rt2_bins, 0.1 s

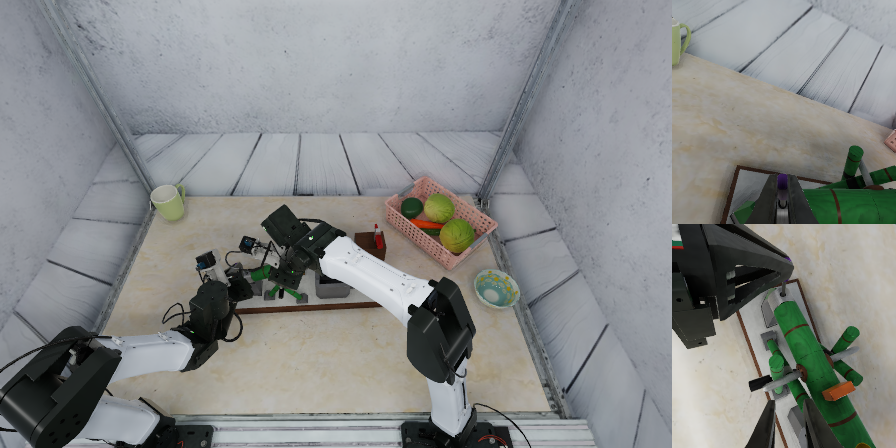R 323 66 187, 33 42 -85, 93 -30 21, 20. L 360 182 145, 97 -4 -23, 5 -93 36, 9. Camera -127 -64 881, 65 0 -76, -1 -100 0

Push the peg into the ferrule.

0 128 128 128 128 128 128 200 128 128 127 128 128 128 255
